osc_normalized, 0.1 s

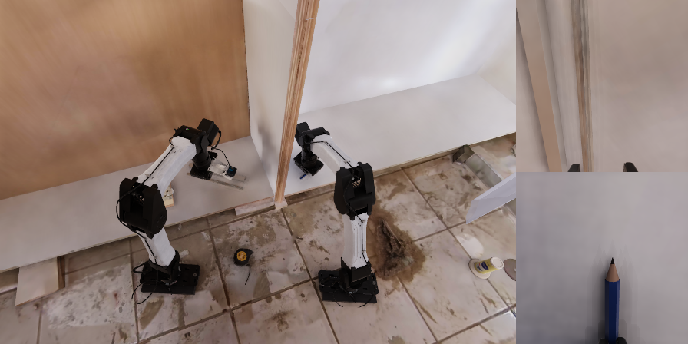R 410 -185 92, 11 -12 -99, -72 -70 1, 6. L 329 200 170, 11 -4 -99, -96 25 -12, 27. Camera -184 4 992, 54 1 -84, 4 -100 1

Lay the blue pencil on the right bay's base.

[0.000, 0.000, 0.000, 0.000, 0.000, 0.000, 1.00, 0.000, 0.000, 0.000, 0.000, 0.000, 0.000, 0.42]
